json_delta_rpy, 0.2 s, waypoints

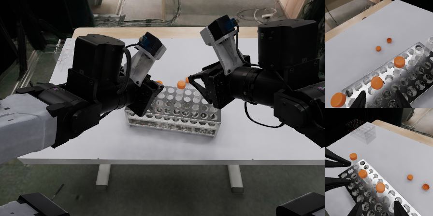R 284 -66 198, 65 58 -49, 64 -77 -7, 41. L 295 36 161, 67 -52 -53, -66 -75 -10, 39. Camera -56 14 549, 59 0 -81, 0 -100 0

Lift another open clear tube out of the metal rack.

{"right": {"position": {"x": 4.4, "y": -5.7, "z": -11.9}, "rotation": {"roll": -4.0, "pitch": 11.0, "yaw": -9.4}}, "left": {"position": {"x": 2.2, "y": -2.8, "z": 23.4}, "rotation": {"roll": -3.5, "pitch": -13.8, "yaw": -4.0}}}
